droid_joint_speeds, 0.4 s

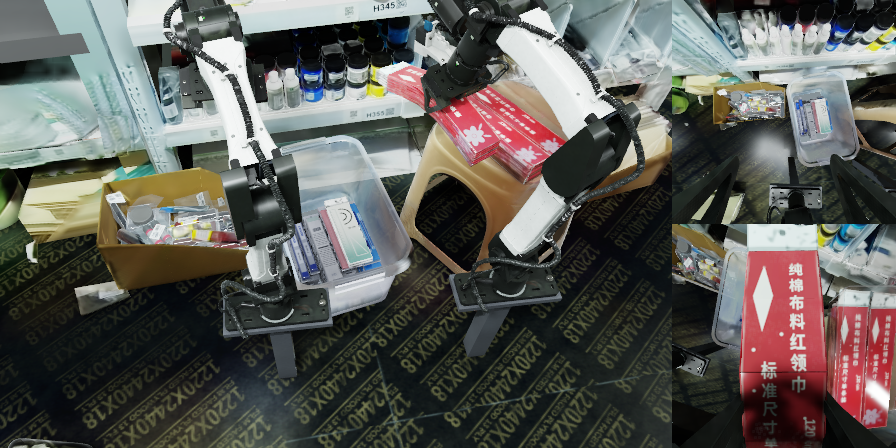R joints 25 81 100 -90 0 -1, 245 -112 593, 29 15 -94, 45 -89 0, 57. L joints 13 76 97 -83 5 11, 274 277 612, 48 2 -88, 2 -100 -1, 94. Camera -499 177 1250, 59 -7 -80, -12 -99 0

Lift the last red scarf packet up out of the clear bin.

[-0.33, -0.02, -0.01, -0.02, -0.11, -0.31, 0.47, 0.00, 0.00, 0.00, 0.00, 0.00, 0.00, 0.00]
